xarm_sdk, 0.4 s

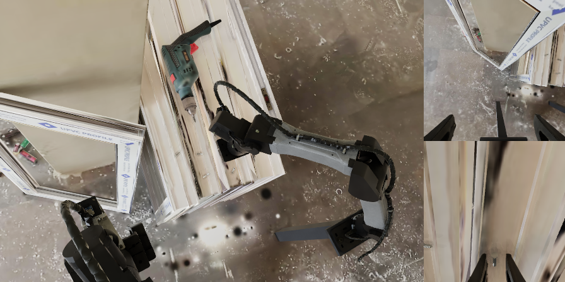R 375 -40 619, 13 -1 -99, -7 -100 0, 22. L 271 352 924, 47 0 -88, 0 -100 0, 88. Camera 242 326 1622, 16 -31 -94, -44 -87 22
right.set_servo_cartesian([375.3, -40.0, 619.4, -179.8, -7.7, -3.9])
right.set_gripper_position(205)
left.set_servo_cartesian([271.5, 352.4, 924.2, -179.7, -28.0, -0.1])
left.set_gripper_position(799)

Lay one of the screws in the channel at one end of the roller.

right.set_servo_cartesian([375.6, -40.2, 622.5, -179.5, -8.0, -3.8])
right.set_gripper_position(0)
left.set_servo_cartesian([271.5, 352.3, 924.1, -179.8, -27.9, -0.1])
left.set_gripper_position(802)
